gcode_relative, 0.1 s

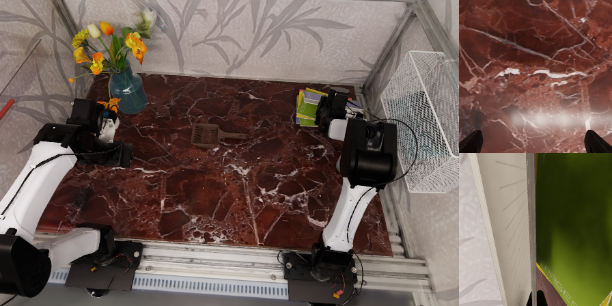R 551 -362 89, 85 -14 -51, -50 10 -86, 2. L 233 297 162, 37 -1 -93, 0 -100 1, 89. Camera -162 -43 860, 53 2 -85, 6 -100 2

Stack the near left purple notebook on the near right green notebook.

T1 G91 G1 X-4.0 Y0.7 Z-0.7 A0.3 B1.3 C0.0 S26.4
T2 G91 G1 X0.0 Y0.0 Z0.0 A0.0 B0.0 C0.0 S90.3
